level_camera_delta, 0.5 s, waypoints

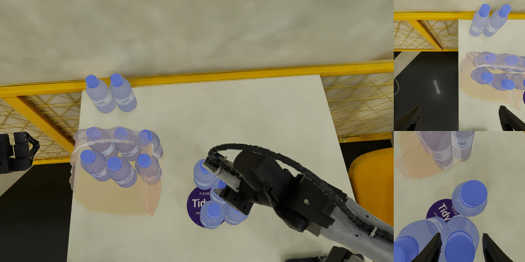R 64 671 152, -50 81 30, 52 0 86, 51. L -354 512 183, -2 88 48, 100 -2 7, 93. Camera 821, 0 92 39, 100 0 0

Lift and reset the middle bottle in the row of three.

R499501498500501500449 L500500500
